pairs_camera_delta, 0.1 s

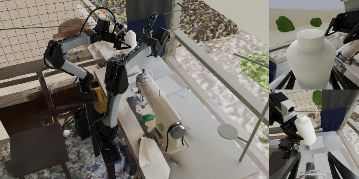R 49 -239 1391, -35 -23 91, 94 -15 32, 68. L -26 -274 1479, 96 27 3, -16 67 -73, 73. Camera 1100, 0 -75 -66

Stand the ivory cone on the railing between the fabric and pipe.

R: position x=+4 y=+15 z=-37 rotation rx=+1.3 ry=+1.0 rz=+11.9 grip=-3 | L: position x=-13 y=-11 z=+36 rotation rx=-2.7 ry=-13.5 rz=-7.4 grip=-11
